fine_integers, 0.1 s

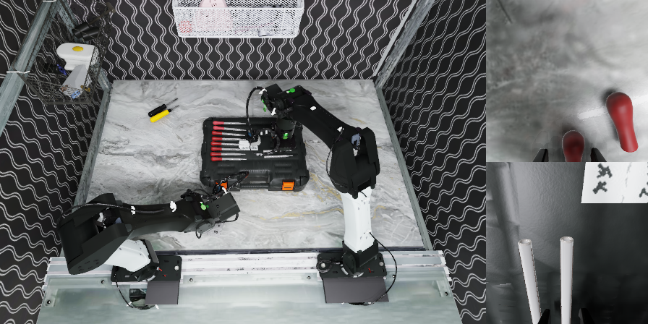R 366 -110 96, -2 -1 -100, 100 2 -2, 20. L 140 129 22, 28 1 -96, -33 -94 -10, 27. Camera -148 40 944, 48 -2 -88, -2 -100 2
36564,-10995,9612,-21924,-22443,284,1978,14009,12945,2178,-30103,5282,-4285,2747

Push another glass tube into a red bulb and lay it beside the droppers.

36677,-10944,8792,-21876,-22525,271,2060,14208,12809,1328,-30148,5320,-4343,2816
